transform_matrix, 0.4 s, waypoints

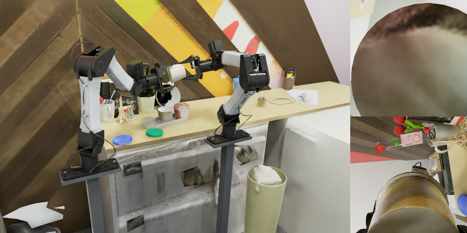R 234 -192 281, 50 84 -22, -9 -21 -97, 72. L 208 -129 270, 4 -99 11, 32 11 94, 91. Camera -939 439 555, 83 -42 -36, -45 -89 0
right matrix: 0.864 -0.087 0.496 0.234 -0.502 -0.209 0.839 -0.192 0.031 -0.974 -0.224 0.281; gripper: 0.072
left matrix: 0.946 0.323 0.037 0.208 0.001 0.112 -0.994 -0.129 -0.325 0.940 0.106 0.270; gripper: 0.091

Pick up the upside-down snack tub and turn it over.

right matrix: 0.867 -0.088 0.490 0.235 -0.497 -0.213 0.841 -0.192 0.030 -0.973 -0.228 0.281; gripper: 0.050
left matrix: 0.950 0.307 0.065 0.238 0.020 0.147 -0.989 -0.132 -0.313 0.940 0.133 0.277; gripper: 0.092
